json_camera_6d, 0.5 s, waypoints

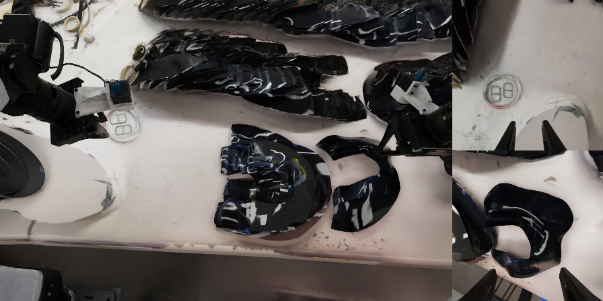R 321 0 692, -35 39 85, 93 2 37, 69. L -228 -43 668, 34 24 91, 20 93 -32, 30. Camera 723, 2 -41 -91
{"right": {"position": [0.321, 0.000, 0.692], "rotation": [-0.128, -0.920, 0.371, 0.927, 0.022, 0.374], "gripper": 0.069}, "left": {"position": [-0.228, -0.043, 0.668], "rotation": [0.918, -0.289, -0.270, 0.199, 0.927, -0.317], "gripper": 0.030}}

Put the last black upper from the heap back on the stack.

{"right": {"position": [0.331, 0.007, 0.719], "rotation": [-0.140, -0.919, 0.368, 0.922, 0.015, 0.386], "gripper": 0.070}, "left": {"position": [-0.227, -0.043, 0.669], "rotation": [0.918, -0.289, -0.270, 0.199, 0.927, -0.317], "gripper": 0.030}}
